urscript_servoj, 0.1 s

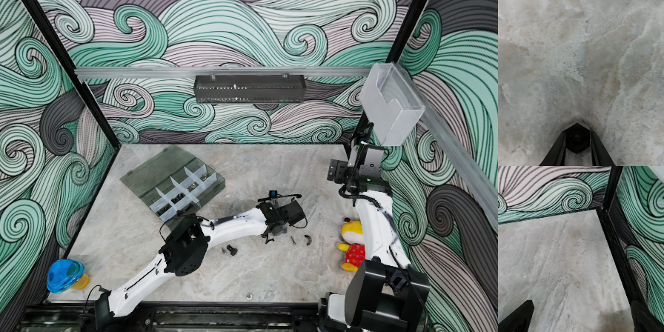R joints -14 78 66 -27 -3 -2, 400 -400 245, 76 -15 -64, -20 -98 0, 92. L joints -62 151 129 -52 -28 -56, 331 -155 17, 53 -1 -85, -4 -100 -1, 23. Camera -109 -85 866, 64 1 -76, 1 -100 -1
servoj([-0.2505, 1.3664, 1.1486, -0.4665, -0.0443, -0.0317]) # right
rq_move(0) # right
servoj([-1.0787, 2.6354, 2.2521, -0.9118, -0.4906, -0.9826]) # left
rq_move(191) # left

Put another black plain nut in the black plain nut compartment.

servoj([-1.0747, 2.6024, 2.2871, -0.9790, -0.4770, -0.9831]) # left
rq_move(255) # left
